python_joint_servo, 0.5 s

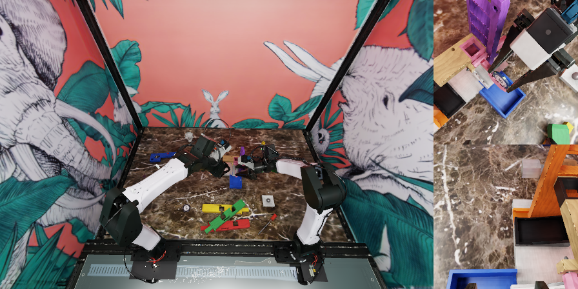R joints 16 108 60 -11 -55 -57, 348 -62 90, 8 87 -48, 100 -6 6, 41. L joints -37 86 72 -35 15 1, 301 19 207, 35 -60 -72, -73 -66 20, 53. Camera -129 56 874, 64 -1 -77, 1 -100 1
right.servo_j([0.280, 1.886, 1.056, -0.188, -0.965, -1.001])
right.gripper.move(0.041)
left.servo_j([-0.642, 1.496, 1.261, -0.604, 0.259, 0.015])
left.gripper.move(0.053)

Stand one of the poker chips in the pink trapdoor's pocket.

right.servo_j([0.282, 1.852, 1.054, -0.215, -0.959, -1.003])
right.gripper.move(0.044)
left.gripper.move(0.054)
